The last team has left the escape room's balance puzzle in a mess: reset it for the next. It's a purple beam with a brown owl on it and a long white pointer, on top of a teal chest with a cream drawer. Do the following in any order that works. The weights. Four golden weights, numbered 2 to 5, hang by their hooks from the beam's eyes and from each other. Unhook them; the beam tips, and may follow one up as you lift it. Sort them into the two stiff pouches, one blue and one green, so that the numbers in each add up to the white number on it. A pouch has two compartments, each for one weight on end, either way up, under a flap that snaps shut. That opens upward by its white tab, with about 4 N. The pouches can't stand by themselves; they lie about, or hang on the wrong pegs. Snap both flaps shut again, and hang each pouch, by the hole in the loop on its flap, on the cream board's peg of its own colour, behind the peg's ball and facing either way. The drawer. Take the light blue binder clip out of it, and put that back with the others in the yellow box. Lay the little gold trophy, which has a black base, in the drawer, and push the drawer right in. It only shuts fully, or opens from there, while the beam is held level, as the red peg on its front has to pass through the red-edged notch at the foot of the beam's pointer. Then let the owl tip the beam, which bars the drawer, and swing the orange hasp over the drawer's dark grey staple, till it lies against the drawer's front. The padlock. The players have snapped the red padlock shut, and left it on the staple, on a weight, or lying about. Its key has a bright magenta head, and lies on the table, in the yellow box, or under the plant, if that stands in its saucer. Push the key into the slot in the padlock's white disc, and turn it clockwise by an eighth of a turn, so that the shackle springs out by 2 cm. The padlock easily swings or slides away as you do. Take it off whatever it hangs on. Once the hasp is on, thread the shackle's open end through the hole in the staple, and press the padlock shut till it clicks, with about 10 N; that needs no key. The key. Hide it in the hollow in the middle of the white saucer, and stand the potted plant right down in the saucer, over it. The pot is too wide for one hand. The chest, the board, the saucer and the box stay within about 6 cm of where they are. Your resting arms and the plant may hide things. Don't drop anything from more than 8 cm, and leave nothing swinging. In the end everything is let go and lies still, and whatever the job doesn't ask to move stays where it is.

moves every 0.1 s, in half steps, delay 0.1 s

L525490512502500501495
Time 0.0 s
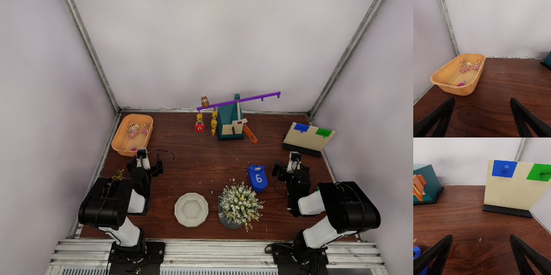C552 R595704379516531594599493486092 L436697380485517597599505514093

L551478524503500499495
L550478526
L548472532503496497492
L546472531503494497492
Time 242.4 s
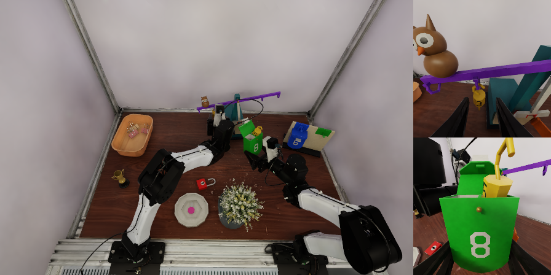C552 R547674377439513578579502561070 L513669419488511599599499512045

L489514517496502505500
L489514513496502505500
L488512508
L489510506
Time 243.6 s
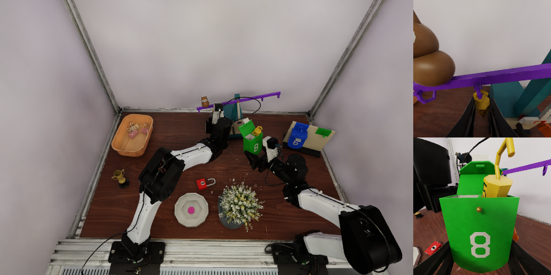C552 R547674377439513578579502561070 L511670422489512599599501511022

L501504498498500499494
L501504498498500499494
L504500500500500489494
L506496500502500479504
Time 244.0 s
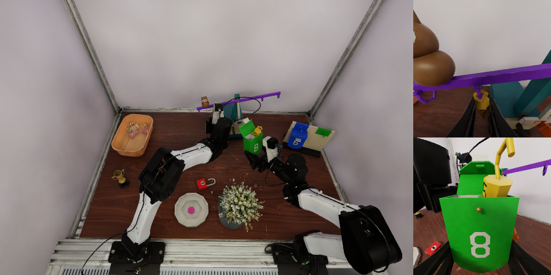C552 R547674377439513578579502561070 L511670422489512599599500511021

L511490500501500470500
L513486501503500465500
L511486500502500473500
L509486499504502480500
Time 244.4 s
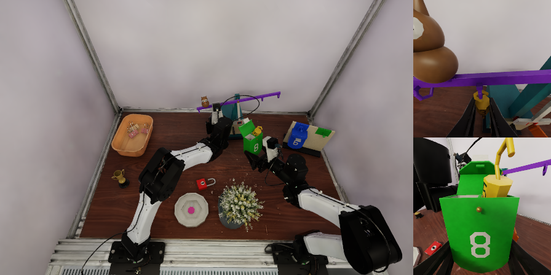C552 R547674377439513578579502561070 L512670422490513599599489512021

L506488500503502488500
L506488500501502492500
L506488500502502494500
L504488500
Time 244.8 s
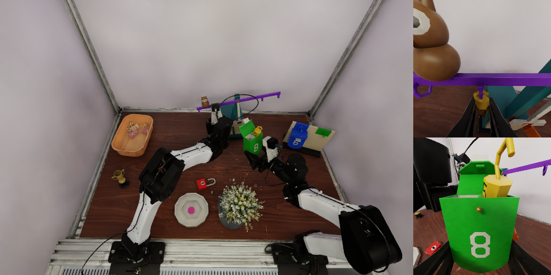C552 R547674377439513578579502561070 L512670422490513599598484512021

L504488500
L504488500
L504488500
L504488500
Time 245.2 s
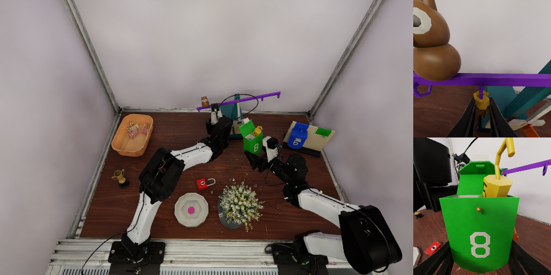C552 R547674377439513578579502561070 L512670422490513599598483512021

L504488500
L504490500
L502488501
L502490501
L502490501
L504490500
L503490499
L502492501
L500492500
L500492500
L501492498
L503492499
L501494498
L500494500
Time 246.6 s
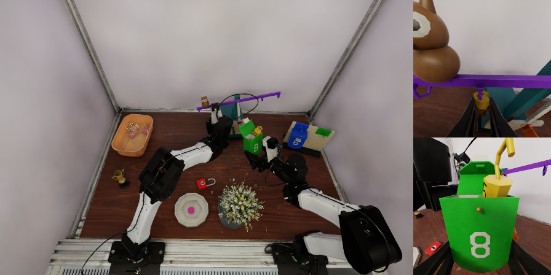C552 R547674377439513578579502561070 L513669422491513599598482512021

L500494500
L500496500
L500496500
L492496499
L484496498
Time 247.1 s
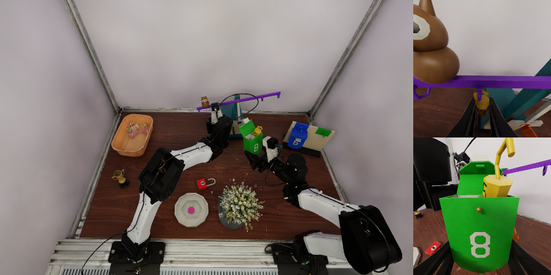C552 R547674377439513578579502561070 L513669422491513599598482511021

L478498496
L472506495
L467508496500494500500
L462510498500490500500
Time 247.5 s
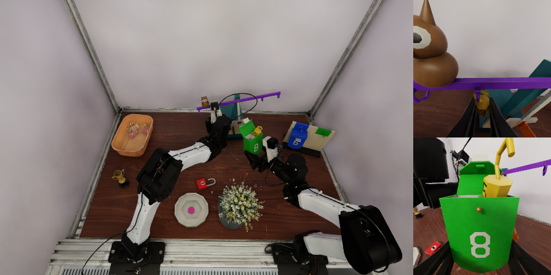C552 R547674377439513578579502561070 L513668422496513599598481507021

L458512498499488502500
L458512498499488502500
L463508496500488500500
L468508498500488500500
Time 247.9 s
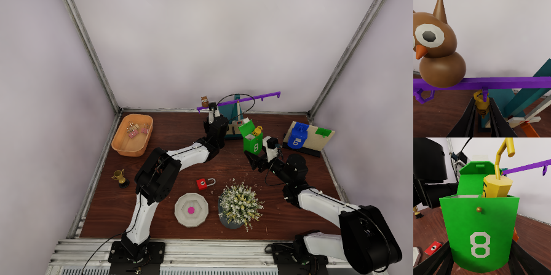C552 R547674377439513578579502561070 L511669422496513599598481506021

L471506497500488500500
L473508498500488500500
L473508498499488502500
L473510498499488502500
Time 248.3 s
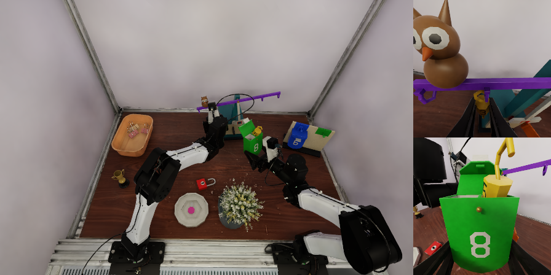C552 R547674377439513578579502561070 L511668421496512599598481506021

L475508499499490502500
L479506498500492500500
L486502499500494500500
L494498500
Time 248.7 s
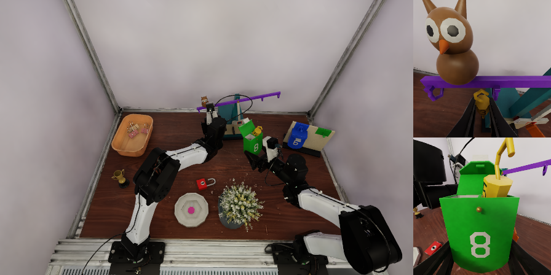C552 R547674377439513578579502561070 L508670421493513599598482509021

hold
hold
hold
hold
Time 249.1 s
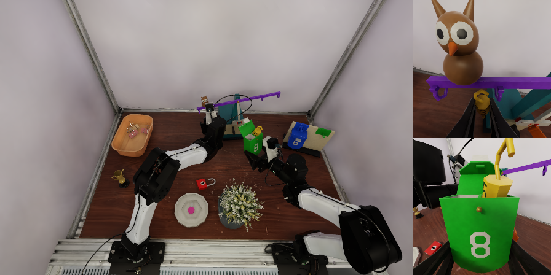C552 R547674377439513578579502561070 L507670421491513599598482511021

L503504471
L504508441
L503508439
L518486434499504497500
L529468434497506497500
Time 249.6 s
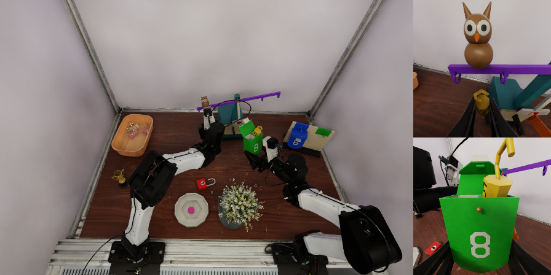C552 R547674377439513578579502561070 L506671415491513599598483512021

L527464427494506498500
L532454414489508500500
L536456405483510504500
L541458398479512509500
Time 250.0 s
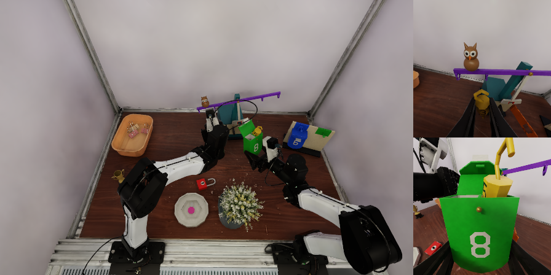C552 R547674377439513578579502561070 L511658401496513599597478506021

L544458395477514510500
L549456399475514509500
L552454402472516510500
L549468416474516511500
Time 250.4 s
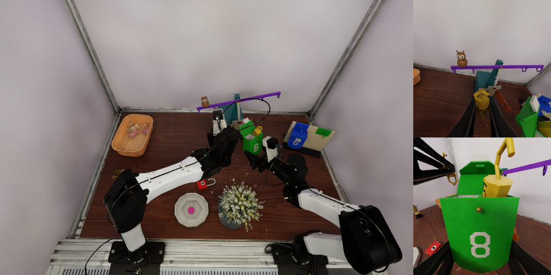C552 R547674377439513578579502561070 L518647386505519598597477500021

L544484427473514513500
L548504439470516516500
L552512450470518516500
L558524458470518516500
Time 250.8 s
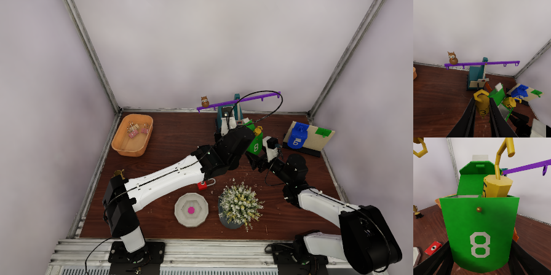C552 R547674377439513578579502561070 L525636375513527595597475493021

L551548469473516519500
L550566483475516520500
L546568493477516519500
L546560499479514515500
